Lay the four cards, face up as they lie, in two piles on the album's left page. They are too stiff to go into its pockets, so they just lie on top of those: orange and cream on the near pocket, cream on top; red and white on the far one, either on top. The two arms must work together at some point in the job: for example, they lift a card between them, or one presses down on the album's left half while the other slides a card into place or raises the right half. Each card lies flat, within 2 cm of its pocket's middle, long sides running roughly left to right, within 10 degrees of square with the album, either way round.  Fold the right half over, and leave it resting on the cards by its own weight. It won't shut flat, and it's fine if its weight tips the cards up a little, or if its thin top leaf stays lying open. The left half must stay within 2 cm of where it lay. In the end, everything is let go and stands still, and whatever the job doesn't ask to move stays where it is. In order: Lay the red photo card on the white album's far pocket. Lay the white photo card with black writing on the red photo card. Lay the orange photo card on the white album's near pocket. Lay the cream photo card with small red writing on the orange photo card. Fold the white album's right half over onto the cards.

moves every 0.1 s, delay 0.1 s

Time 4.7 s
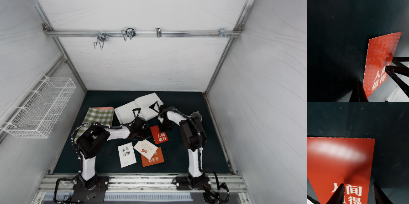C551 R520725357488599494594513530043 L497725350559579518574438526000

R502502500 L497507496
R502502500 L496507496
R502502500 L496507496
R502502500 L496507496
R502502500 L497507496
R502502500 L497506496
R501502500 L497506496
R501502500 L497506496
L497506496
R502502500 L497506497
R501502500 L497506497
L497506497
L497505497
L497506497
L497506497
L497505497
L497505497
R497502499 L496507496
R492502498500501500500 L495509495
R489502496 L493510495
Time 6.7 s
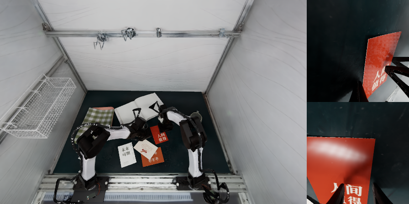C551 R520725357489599495594513530043 L498725350559578519574438526000

R487502496 L492510494498500502500
R484502495 L492510494497500503500
R481502493 L492510494497500504500
R480502492 L491510494497500504500
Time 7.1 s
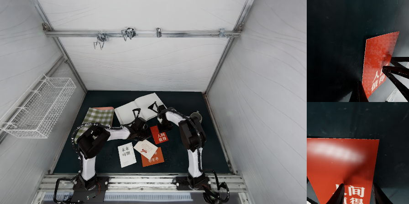C551 R518725357491600496595510531043 L498725350560577519573437525000

R480502492498501502500 L491510494497500504500
R483501493498501502500 L491510494496500504500
R482501492497501503500 L491510494496500504500
R482500492497500504500 L491510494496499504500
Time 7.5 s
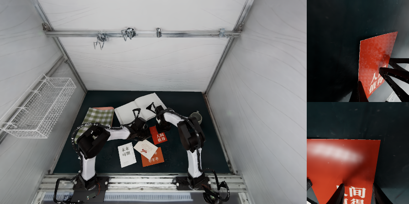C551 R517725356493600498595508530043 L498725350560577519573437524000

R482499492497500504500 L491510494496499504500
R482499492496499505500 L491510494496500504500
R482498492496499505500 L491510494496500504500
R482497491496499505500 L491510494496500504500
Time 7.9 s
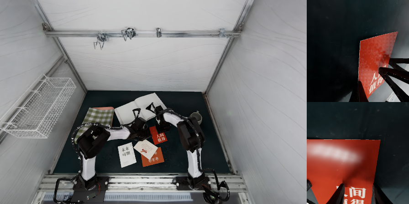C551 R517725356494600498595506530043 L498725350560577519573437524000

R482496491496499505500 L491510494496499504500
R483492491496499505500 L491510494496499504500
R483489492496499505500 L491510494496500504500
R483486491496499505500 L491510494496500504500
R483482491496499505500 L491510494496500504500
R483478493497499506500 L491510494496499504500
R482474495498500506500 L491510494496499504500
R482476496498500506500 L491510494496499504500
